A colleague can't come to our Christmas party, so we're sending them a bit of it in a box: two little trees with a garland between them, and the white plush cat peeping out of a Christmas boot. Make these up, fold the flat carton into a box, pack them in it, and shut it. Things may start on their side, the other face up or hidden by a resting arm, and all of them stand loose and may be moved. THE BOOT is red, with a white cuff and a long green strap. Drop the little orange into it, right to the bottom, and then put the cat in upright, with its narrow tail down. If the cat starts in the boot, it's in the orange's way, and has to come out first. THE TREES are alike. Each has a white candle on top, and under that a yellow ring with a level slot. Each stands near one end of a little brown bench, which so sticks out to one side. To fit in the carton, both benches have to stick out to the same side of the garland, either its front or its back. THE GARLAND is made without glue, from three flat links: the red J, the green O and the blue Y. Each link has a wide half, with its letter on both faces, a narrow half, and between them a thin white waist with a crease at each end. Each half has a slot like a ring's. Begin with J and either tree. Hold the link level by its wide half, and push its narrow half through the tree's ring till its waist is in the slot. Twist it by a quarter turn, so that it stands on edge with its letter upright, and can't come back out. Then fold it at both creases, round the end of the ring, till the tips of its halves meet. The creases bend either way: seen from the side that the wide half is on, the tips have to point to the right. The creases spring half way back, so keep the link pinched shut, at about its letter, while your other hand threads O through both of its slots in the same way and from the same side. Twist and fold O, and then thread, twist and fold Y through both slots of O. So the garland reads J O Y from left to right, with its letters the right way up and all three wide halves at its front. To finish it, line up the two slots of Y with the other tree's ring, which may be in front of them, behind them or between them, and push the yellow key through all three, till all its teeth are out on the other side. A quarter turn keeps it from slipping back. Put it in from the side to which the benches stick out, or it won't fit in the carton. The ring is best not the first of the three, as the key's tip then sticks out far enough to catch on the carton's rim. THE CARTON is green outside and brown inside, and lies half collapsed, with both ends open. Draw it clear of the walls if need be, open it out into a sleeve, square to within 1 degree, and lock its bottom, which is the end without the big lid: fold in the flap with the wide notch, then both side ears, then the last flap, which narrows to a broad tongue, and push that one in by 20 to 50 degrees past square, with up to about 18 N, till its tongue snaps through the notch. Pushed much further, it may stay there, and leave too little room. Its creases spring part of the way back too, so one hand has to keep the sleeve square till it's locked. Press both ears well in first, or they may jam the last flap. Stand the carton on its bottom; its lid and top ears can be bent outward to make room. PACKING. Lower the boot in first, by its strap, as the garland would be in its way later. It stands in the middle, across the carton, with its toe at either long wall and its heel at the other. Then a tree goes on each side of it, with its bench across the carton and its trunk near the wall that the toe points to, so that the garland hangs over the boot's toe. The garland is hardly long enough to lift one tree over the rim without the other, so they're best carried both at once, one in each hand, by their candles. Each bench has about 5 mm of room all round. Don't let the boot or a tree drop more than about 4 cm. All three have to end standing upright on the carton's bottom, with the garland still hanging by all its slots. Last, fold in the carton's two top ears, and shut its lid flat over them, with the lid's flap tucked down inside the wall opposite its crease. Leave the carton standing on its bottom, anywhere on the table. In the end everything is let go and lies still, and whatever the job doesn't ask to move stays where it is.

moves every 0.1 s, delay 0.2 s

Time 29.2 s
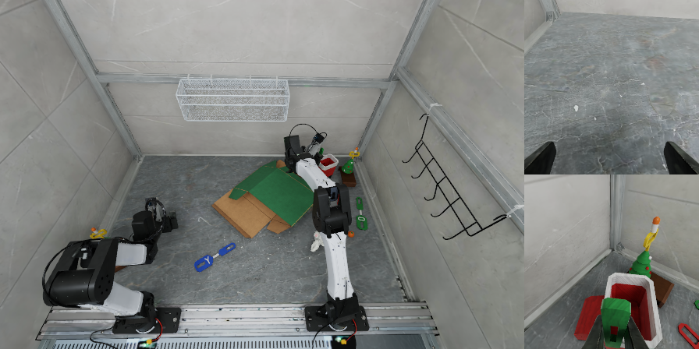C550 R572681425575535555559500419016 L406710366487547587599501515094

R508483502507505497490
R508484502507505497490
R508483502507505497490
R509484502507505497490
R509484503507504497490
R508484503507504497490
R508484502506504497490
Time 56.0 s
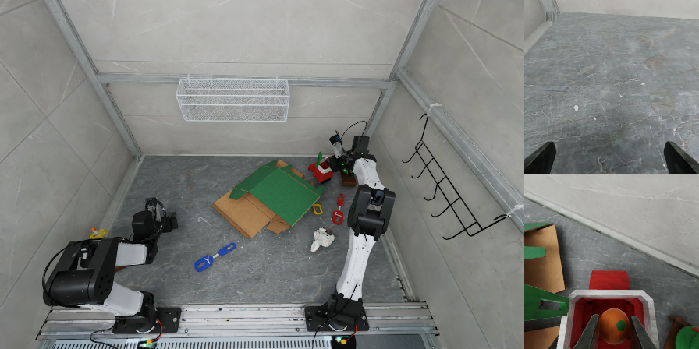C550 R583692427464566566588499548025 L406710366487547587599501515094

R501514498497501500500
R501514498497501500500
R500514497497501500514
R501513497497501500513
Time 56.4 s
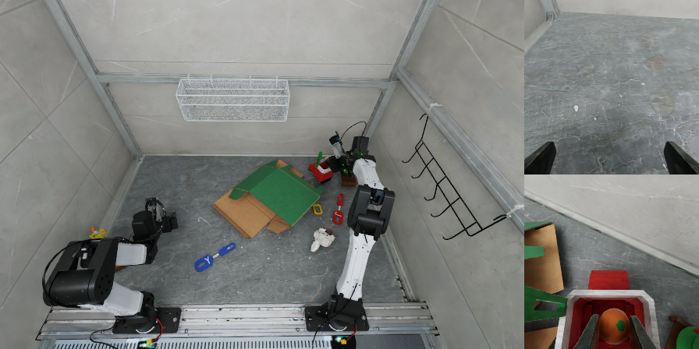C550 R583693427464566566588499548025 L406710366487547587599501515094

R501513497497501500509
R500513497497501500500
R500513497497501500500
R501513497497501500500
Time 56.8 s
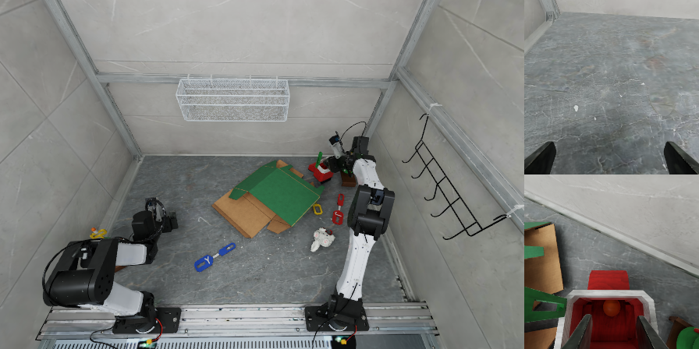C550 R583693427464566567588499548037 L406710366487547587599501515094

R500513497497501500500
R500513497497501500500
R500513497497501500500
R500513497497501500500
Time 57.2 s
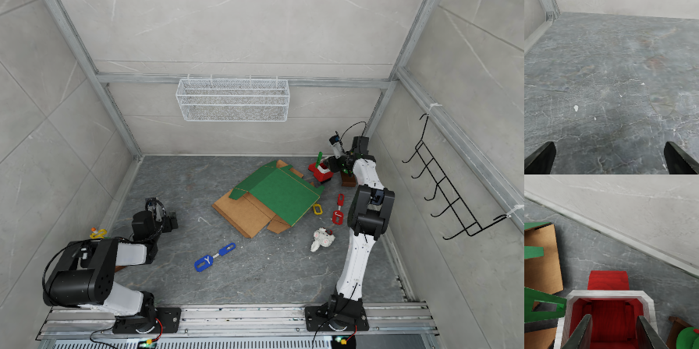C550 R583693427464565567588498548037 L406710366487547587599501515094

R500514496496501500500
R500513497497501500500
R501509498
R501507498
R501506499
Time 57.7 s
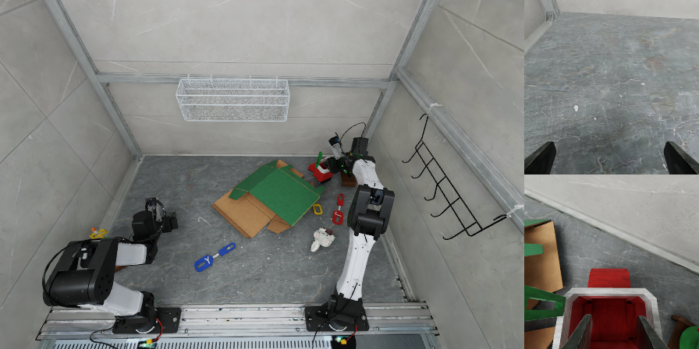C550 R583695426464566566588499548037 L406710366487547587599501515094

R500505499
R501506499
R501506499
R501506499
R501506499
R501506499
R501506498
R500505498
R500504499
R500503499
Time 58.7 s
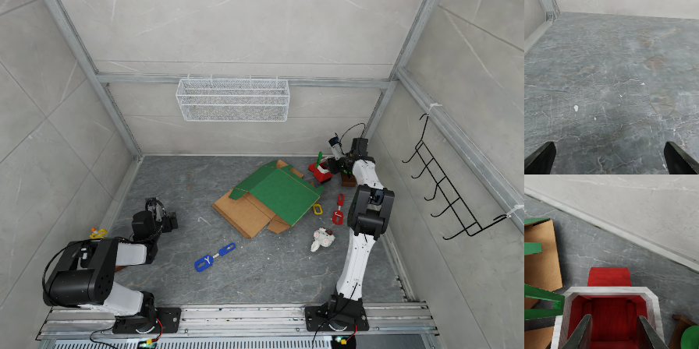C550 R583695426464566566588499548037 L406710366487547587599501515094

R500503499
R500503499
R500503499
R500503499
R500503499
R500503499
R503486491498501500500
R506469484
R505466472494506501500
R503464461490510502500
R500468454488514502509
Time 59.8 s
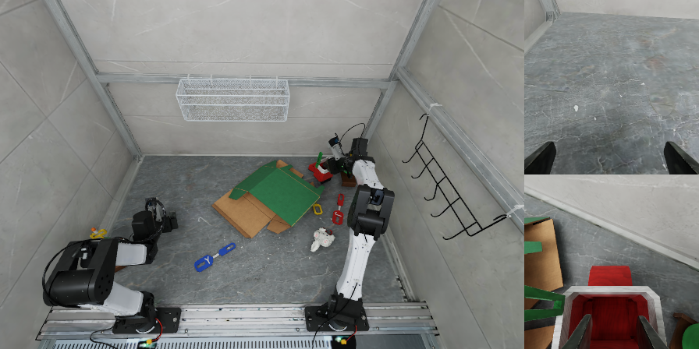C550 R583695425465569564588502547037 L406710366487547587599501515094

R498476453486517502509
R497486453485519502510
R495493454484520503505
R493495454483520503508
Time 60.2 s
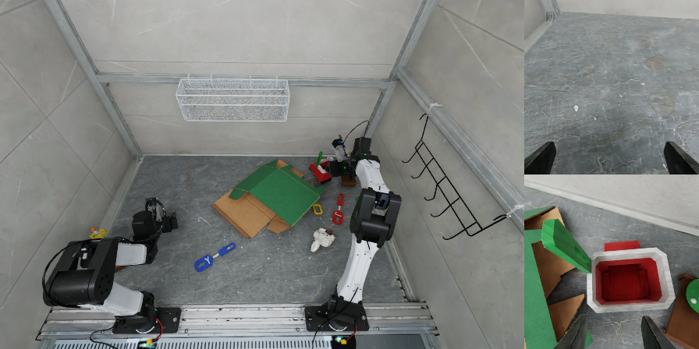C550 R583691412473577558594509533048 L406710366487547587599501515094

R495493455484520503505
R496491455485521502508
R496491453485521502505
R495491452484521502508
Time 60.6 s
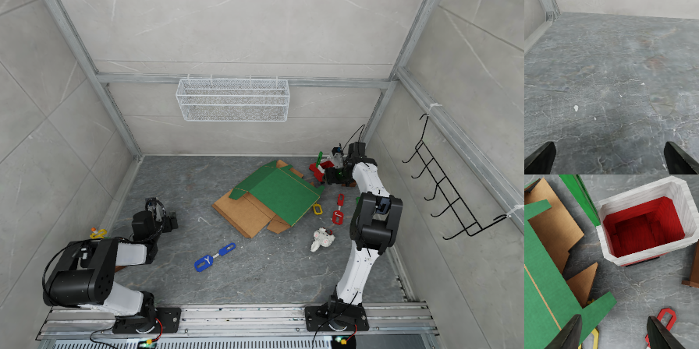C550 R580695399480587546598516513057 L406710366487547587599501515094

R495492452484521502505
R495493452484521502508
R495495450483521503505
R495495450483521503508
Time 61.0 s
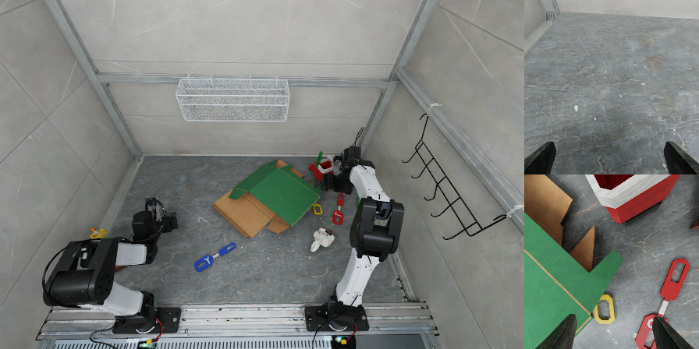C550 R578696387486593533598518491067 L406710366487547587599501515094

R494495450483521503505
R493495449483521502508
R493495449483521502505
R493495448483521502508
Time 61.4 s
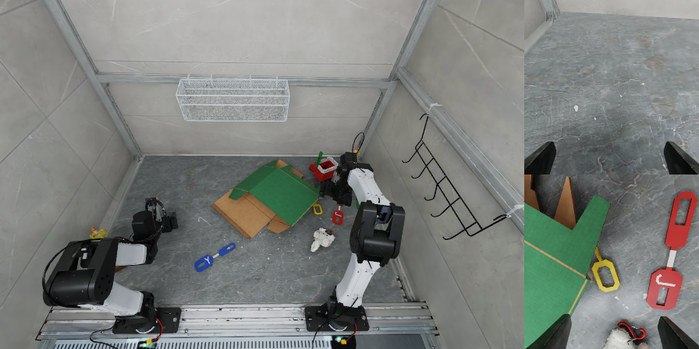C550 R575699372488598516593517466078 L406710366487547587599501515094

R493495448483521502505
R496492461488515501500
R496492464488513501505
R496492467489512501505
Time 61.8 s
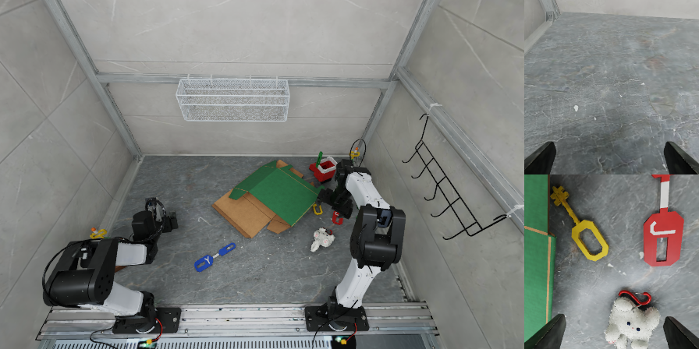C550 R573701362488599504586513450084 L406710366487547587599501515094

R495493465489512501500
R496491471492509501500
R496489475493508501505
R497489477494507501505
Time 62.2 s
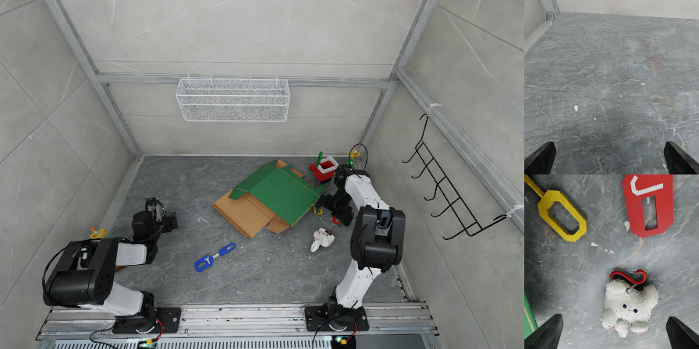C550 R572703355487599495580508440088 L406710366487547587599501515094

R496490477494507501500
R496490477494506501500
R496489479495505501500
R496489480496505501500
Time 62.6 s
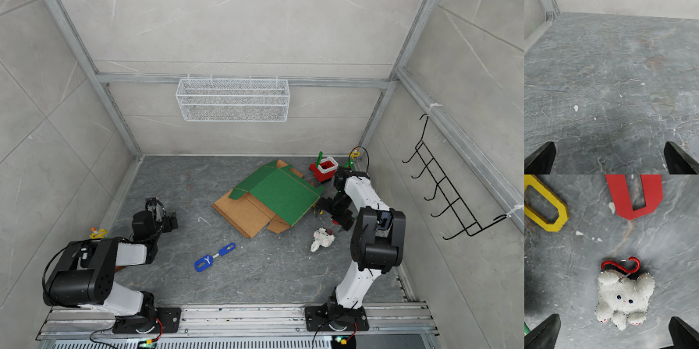C550 R572704352487599491575504434093 L406710366487547587599501515094

R496489479495505502500
R496489480496504502500
R497488484497503502500
R497488486498502501500
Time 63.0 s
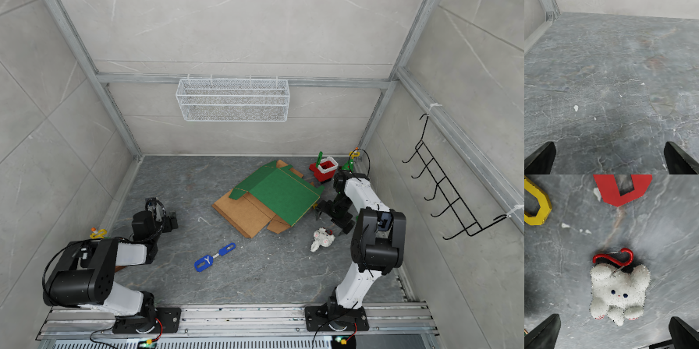C550 R571704349486598488573502431093 L406710366487547587599501515094

R497487488
R498487489
R498487489
R498488489
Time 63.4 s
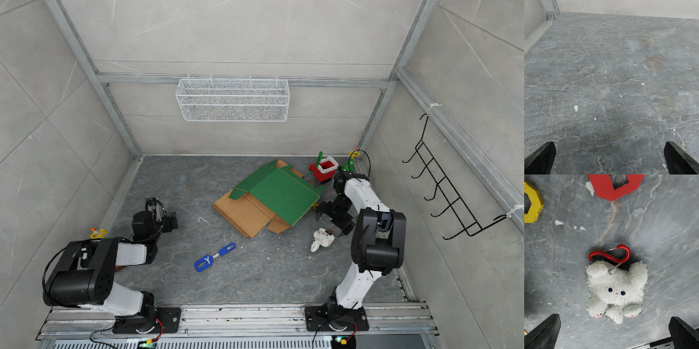C550 R571704348486598488572501430093 L406710366487547587599501515094

R498488489
R497488489
R497488489
R498488489
R498488489
R498488489
R498488489
R498488489
R498489490
R498493493
R499498496
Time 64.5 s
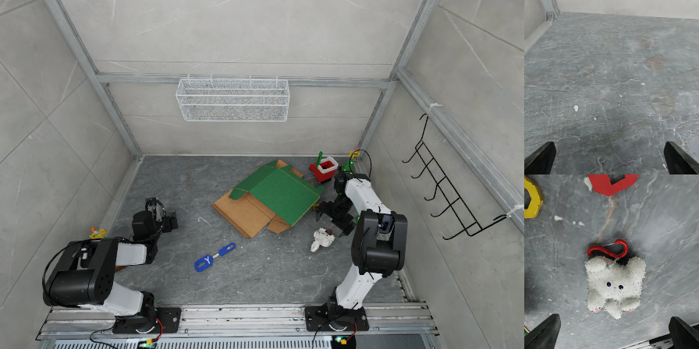C550 R571702347486598488571502430093 L406710366487547587599501515094

R499500498
hold
hold
hold
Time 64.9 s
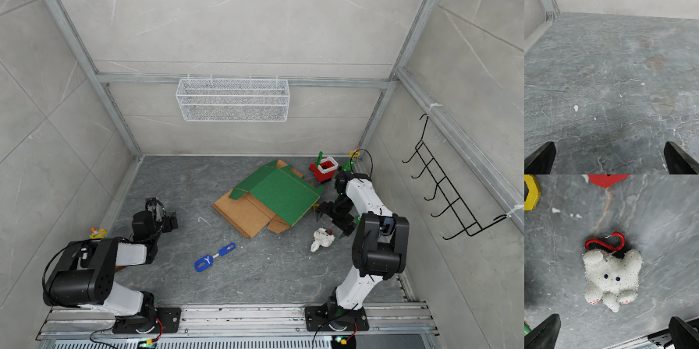C550 R571701346486598487571501430093 L406710366487547587599501515094

R499514500
R499526500
R499527501
R500526507
R500525511
R500526510
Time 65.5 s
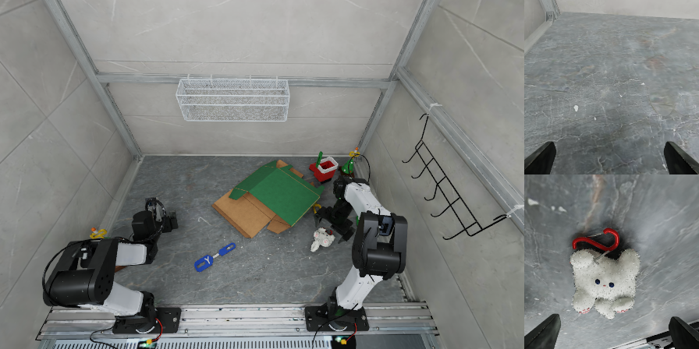C550 R570706343485598485571500430093 L406710366487547587599501515094

R500525508
R500519509
R500517509
R500516508
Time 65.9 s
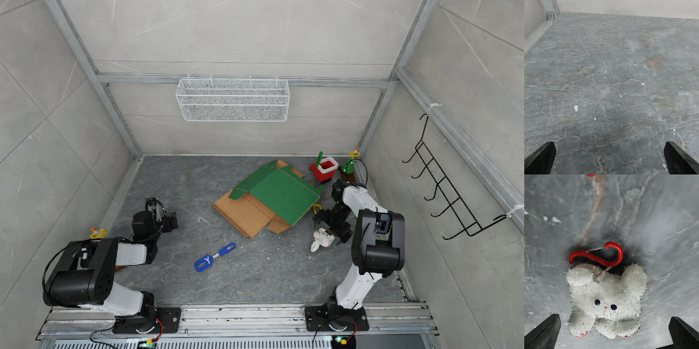C550 R570712344485598486571500430093 L406710366487547587599501515094

R500517506
R499517505
R499517505
R500515505
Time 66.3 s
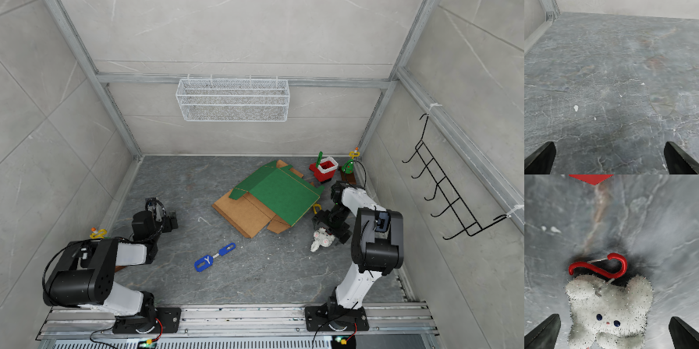C550 R571715345485598486571501430093 L406710366487547587599501515094

R500512505500500500495
R500509505500500500495
R500508504500500500490
R500507504500500500490
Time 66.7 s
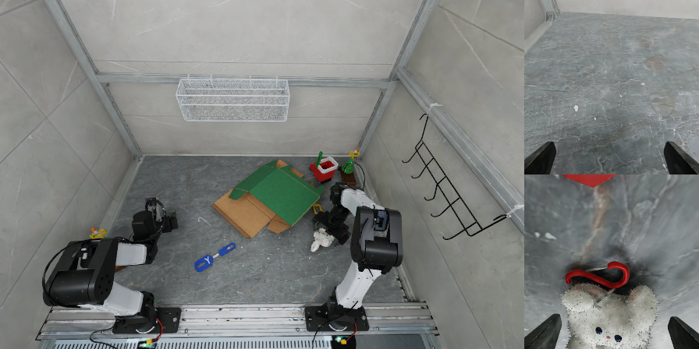C550 R570717345485598487571501430087 L406710366487547587599501515094

R499507503500500500490
R500507503500500500490
R500507503500500500493
R500507503
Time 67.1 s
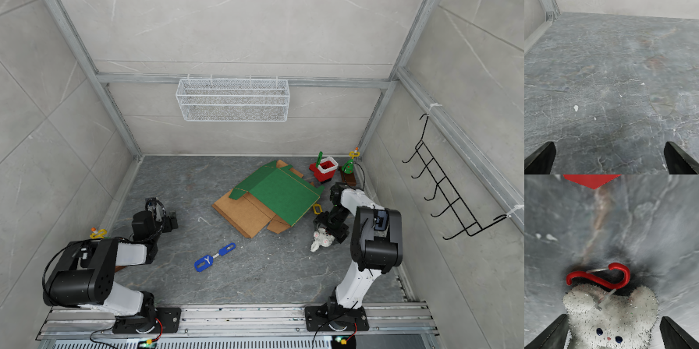C550 R570717345485598487571501430074 L406710366487547587599501515094

R500507503
R500507503
R500506502
R499505501499500500495
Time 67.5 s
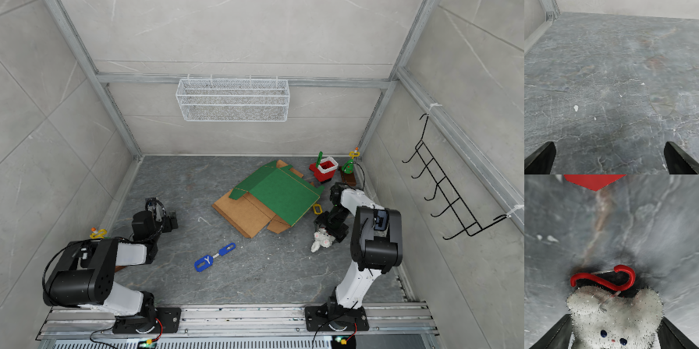C550 R571717345485598487571502430071 L406710366487547587599501515094

R499502501500500500495
R499501501500500500490
R500501501500500500490
R500501501500500500490
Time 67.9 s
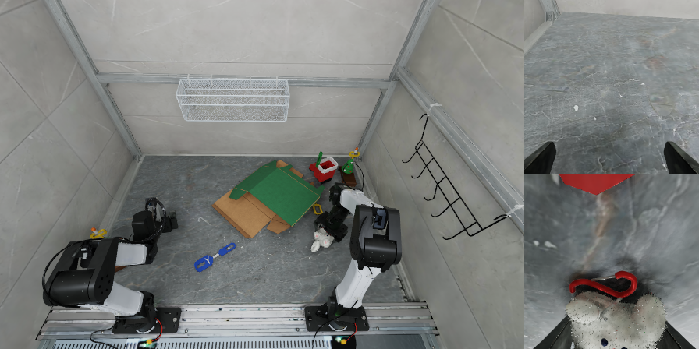C550 R570718346485598487571501430064 L406710366487547587599501515094

R500501500500500500490
R500501500500500500495
R500501500500500500495
R500500500500500500495
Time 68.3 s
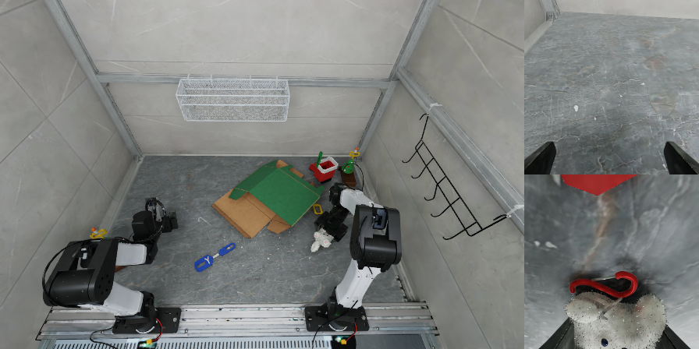C550 R570718346485598487571501430061 L406710366487547587599501515094

R500500500500500500505
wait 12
R500482501
R500465502501499500500
R503455509505496499500
R505450517511494499500
R506458518514492498500
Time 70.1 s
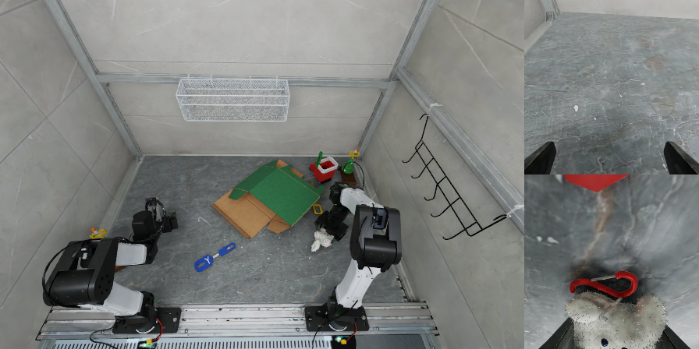C550 R571714347485598487571501430061 L406710366487547587599501515094

R507467517514491498500
R508474517513490497500
R509475521515490497500
R512471530520488496500
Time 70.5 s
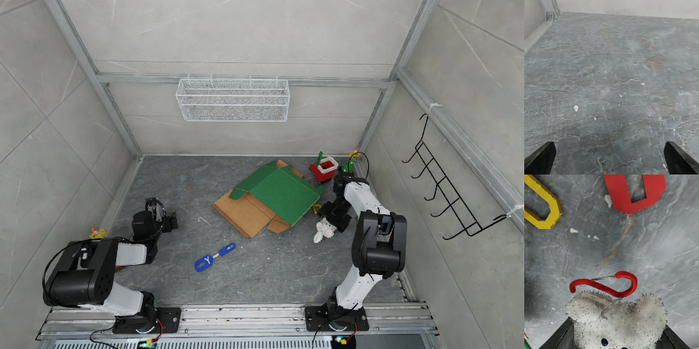C550 R571706351486599496576508436061 L406710366487547587599501515094

R514467538525487495500
R516464544528486495500
R516464547530485495500
R516463548531484494500
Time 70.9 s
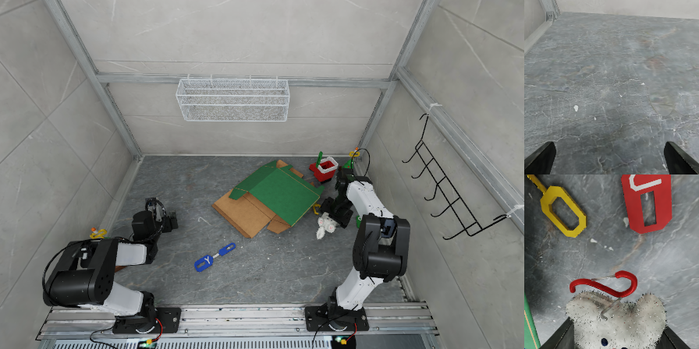C550 R573701357488599509583515446061 L406710366487547587599501515094

R515462549531484494500
R514460550532484494500
R514458550532484495500
R514456551533483495500
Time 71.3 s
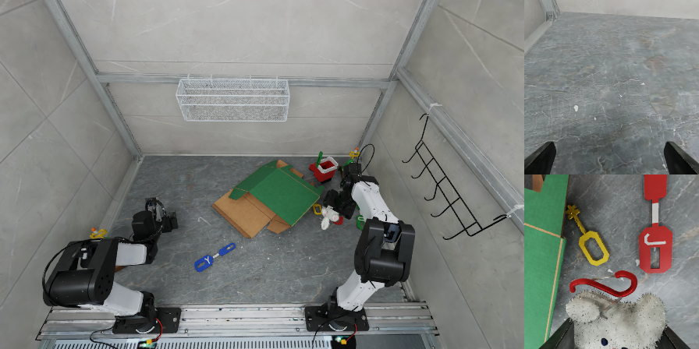C550 R577697367488595528589522461061 L406710366487547587599501515094

R513454551534483494500
R512452552535483494500
R512450552535483494500
R512450551535483494500
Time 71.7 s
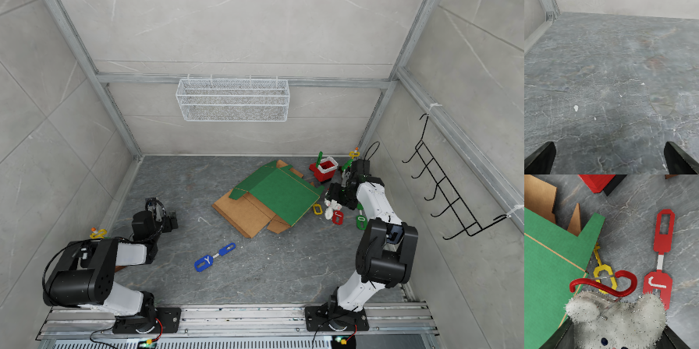C550 R580692377485587547594527479061 L406710366487547587599501515094

R512451551535483494500
R512452552535483493500
R512453552534483493500
R512452551534483493500
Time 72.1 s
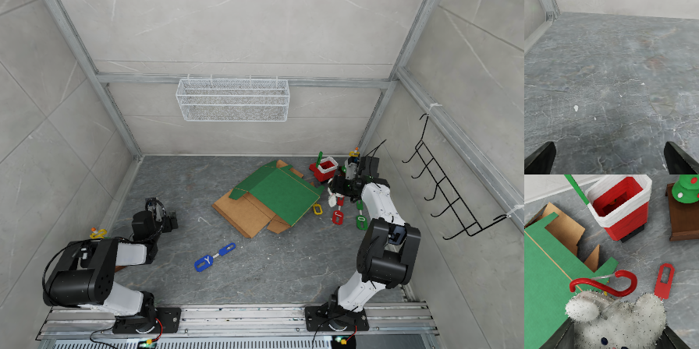C550 R583685388479574564596528499061 L406710366487547587599501515094

R512450550535483493500
R511448549536482493500
R511448547536482493500
R511447546536482492500
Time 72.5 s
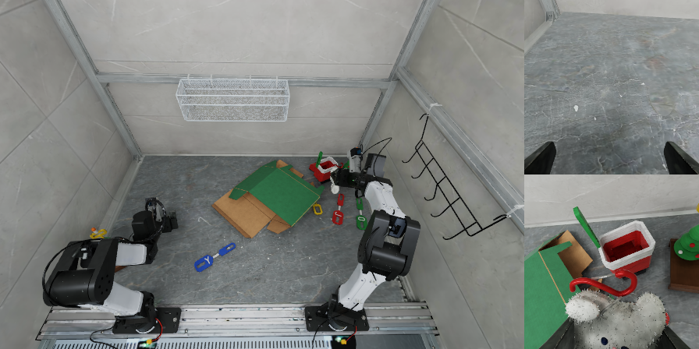C550 R587680399471558576595524518061 L406710366487547587599501515094

R510446544536483492500
R507447542534484492500
R504450539532485492500
R498457535526488493500
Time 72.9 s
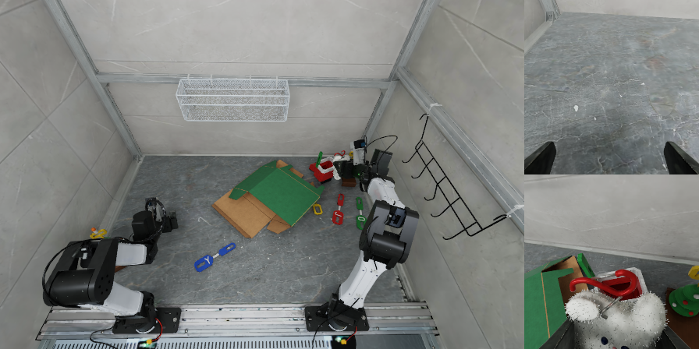C550 R590674412461539583592515536061 L406710366487547587599501515094

R495463530521492494500
R493469525517494495500
R492473521514496496500
R490476518512497496500
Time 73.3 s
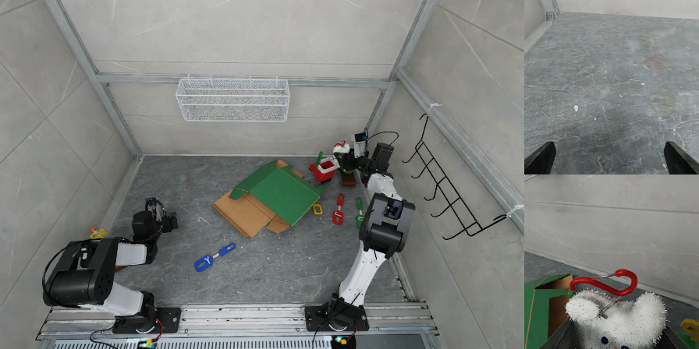C550 R590670420456528585590507544061 L406710366487547587599501515094

R492477515510498497500
R495478514509499497500
R497478514509500497500
R498480515508500497500
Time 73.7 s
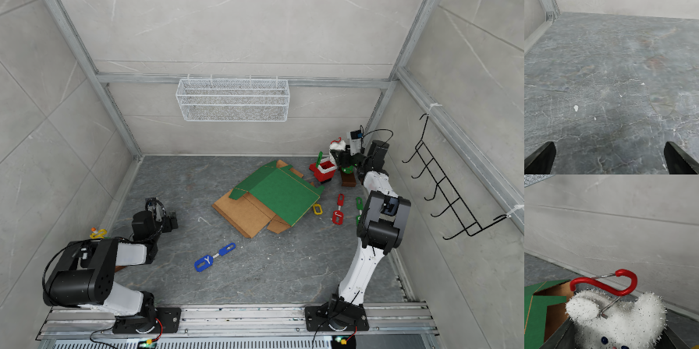C550 R586669424453526584588505547061 L406710366487547587599501515094

R498481515508501498500
R500481513508501498500
R502482509507501498500
R503480508508501497500
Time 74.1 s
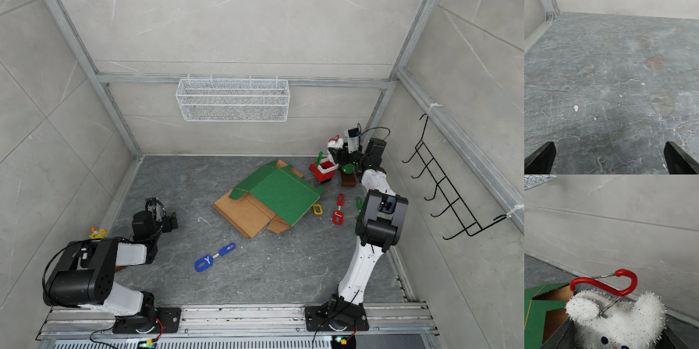C550 R584669426453526584588505548061 L406710366487547587599501515094

R504479508508501497500
R504479507508501497500
R504479507508501497500
R504480507508501497500
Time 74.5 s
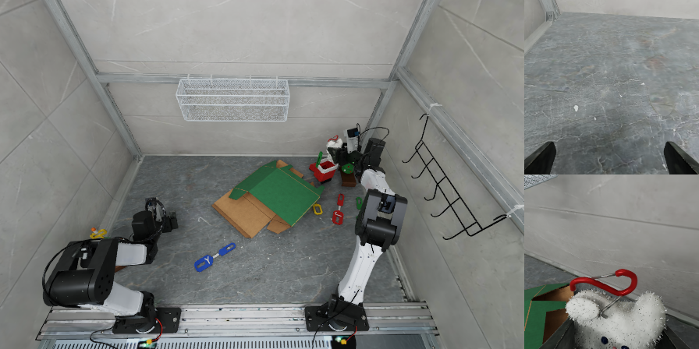C550 R584669426452526584588505548061 L406710366487547587599501515094

R504480507508501497500
R504480507508501497500
R504480507508501497500
R504480507508501497500
R503482506507501498500
R502488504505501498500
R502495502
